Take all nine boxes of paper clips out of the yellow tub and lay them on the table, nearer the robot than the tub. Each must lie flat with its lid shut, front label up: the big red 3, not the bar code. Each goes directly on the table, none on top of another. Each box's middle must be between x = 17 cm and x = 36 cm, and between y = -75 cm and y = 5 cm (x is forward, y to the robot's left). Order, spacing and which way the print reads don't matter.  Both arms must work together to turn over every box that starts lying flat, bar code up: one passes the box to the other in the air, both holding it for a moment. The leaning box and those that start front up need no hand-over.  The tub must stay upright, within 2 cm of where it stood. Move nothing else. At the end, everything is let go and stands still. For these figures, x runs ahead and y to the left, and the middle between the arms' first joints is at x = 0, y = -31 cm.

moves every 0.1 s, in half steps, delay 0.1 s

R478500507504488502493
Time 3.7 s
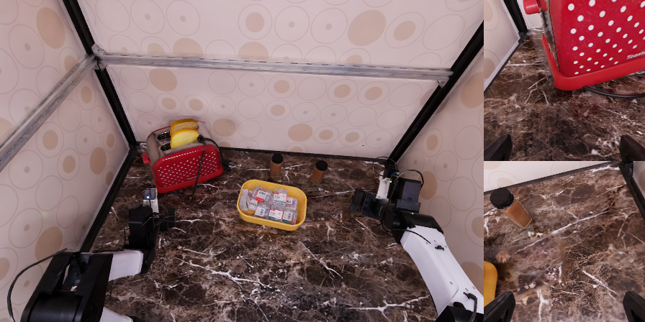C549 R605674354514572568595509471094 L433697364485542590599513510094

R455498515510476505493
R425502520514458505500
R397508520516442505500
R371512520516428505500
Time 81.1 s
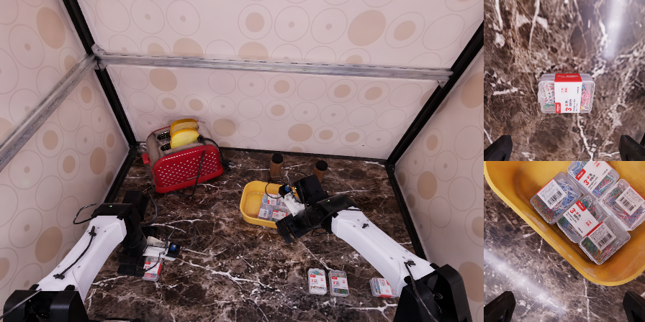C549 R545688343485593534588497547094 L434696316499600499492499400094

R470498604503592490500
R477502589503582490500
R481504577501576488500
R484506565503566490500
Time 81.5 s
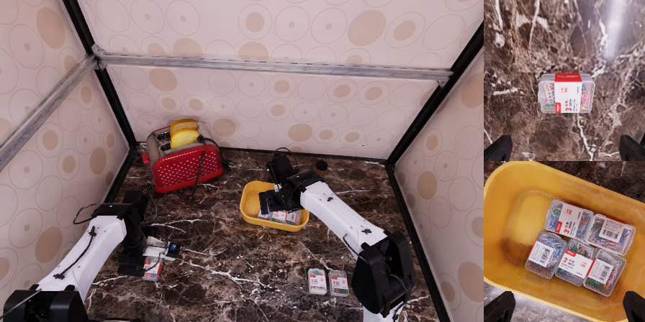C549 R536686360500593536599497510094 L434696316499600499492499400094

R482508559505558490500
R489520553506544492500
R491530554508532494500
R501542544506522492500
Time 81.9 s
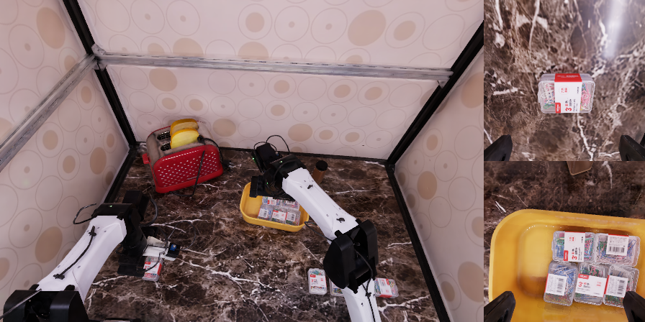C549 R531686370507593536599498486094 L434696316499600499492499400094

R506548538506516492500
R508536531507512490500
R508522529509510490500
R506514526510508493500
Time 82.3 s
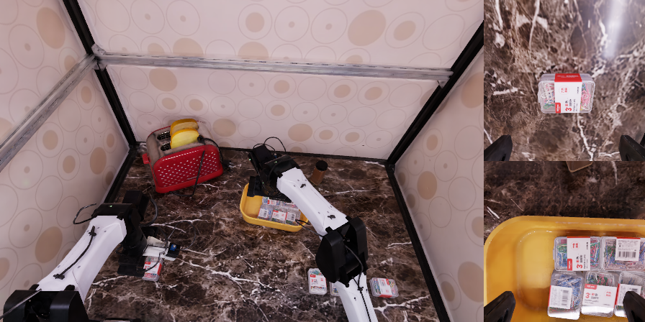C549 R530692372508594533598498482094 L434696316499600499492499400094

R506508526510508493500
R506508526510508493500
R507508524510506493500
R507508522508506492500
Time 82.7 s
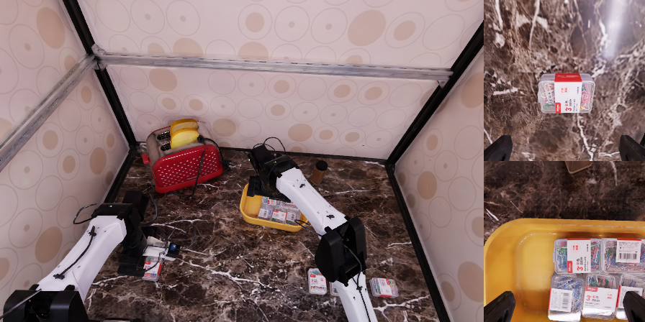C549 R530692373509593534598497481094 L434696316499600499492499400094

R505506516506504494500
R503504510504502496500
R502500504
hold
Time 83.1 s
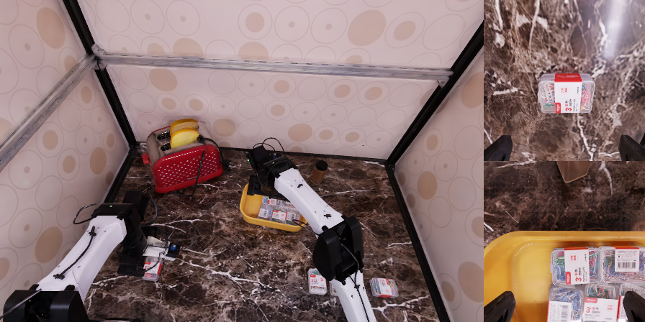C549 R531693375513592537598495479094 L434696316499600499492499400094

hold
hold
hold
hold
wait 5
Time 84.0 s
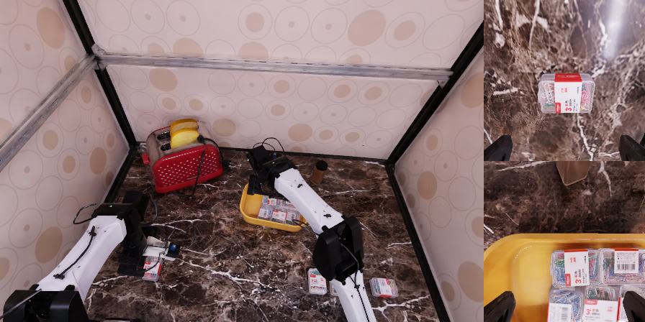C549 R531693375513592538598495478094 L434696316499600499492499400094

hold
R500496498
R500496500
R500496500
R498494500
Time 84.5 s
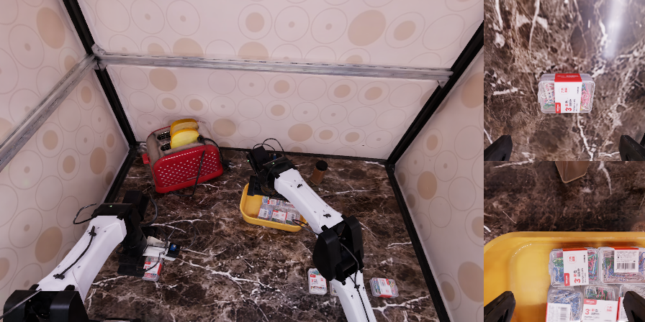C549 R531694375513592537597494478094 L434696316499600499492499400094

R498492500
R508504492490494503491
R521514483478488507491
R521530489480488505495
R520544503486492503500
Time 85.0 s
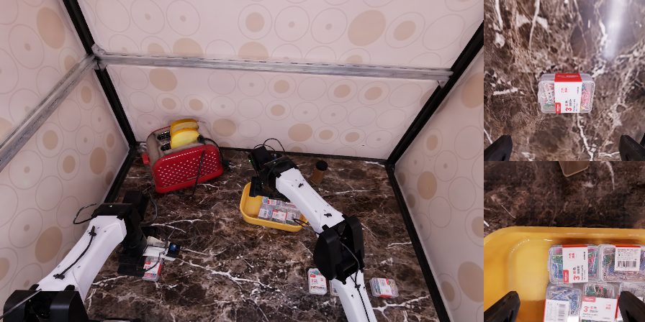C549 R532695374511594533598495481085 L434696316499600499492499400094

R507556510492494502500
R499566512494494500500
R493568510494494500500
R495568510494496500500
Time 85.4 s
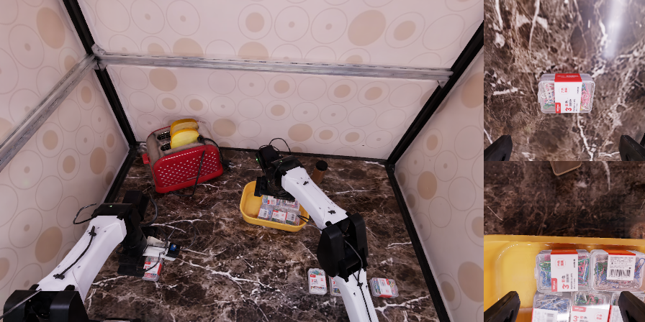C549 R535698376509595531598496482085 L434696316499600499492499400094

R496564506494496500500
R498558504494496498500
R498550504494496498500
R498550502494498498500
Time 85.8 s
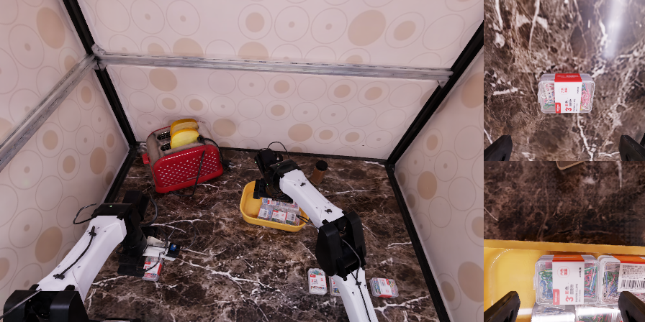C549 R534703377509595531599497483085 L434696316499600499492499400094

R500552500494498498500
R502554498492498498500
R502550496492498498500
R502542498494498498500
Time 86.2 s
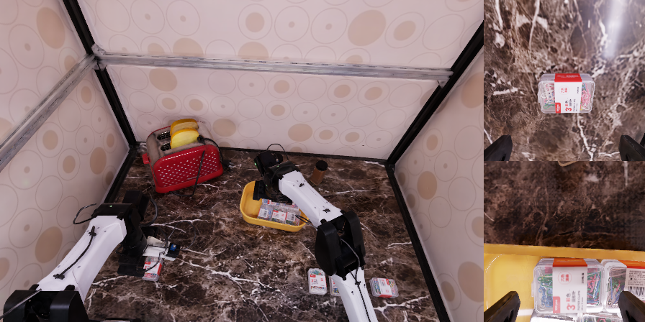C549 R534705377509595531599497483085 L434696316499600499492499400094

R502538496494498498500
R502536496494498498500
R502532498494498498500
R502530498494498498500
